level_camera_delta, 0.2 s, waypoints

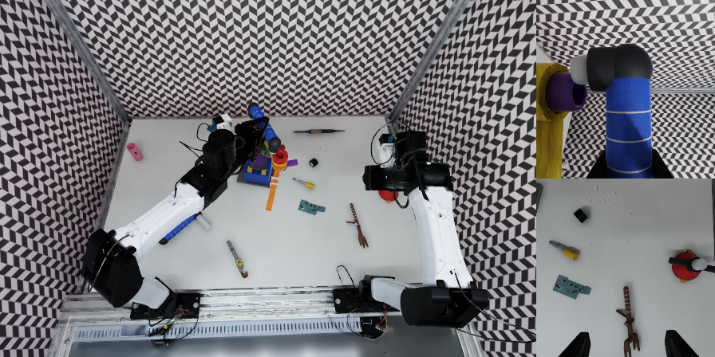R 325 699 400, -2 88 47, 100 0 4, 59. L 2 593 501, 57 8 82, 7 -100 5, 30. Camera 943, 2 87 49, 100 -2 0

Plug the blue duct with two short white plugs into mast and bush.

R500500500 L510485489507502492470
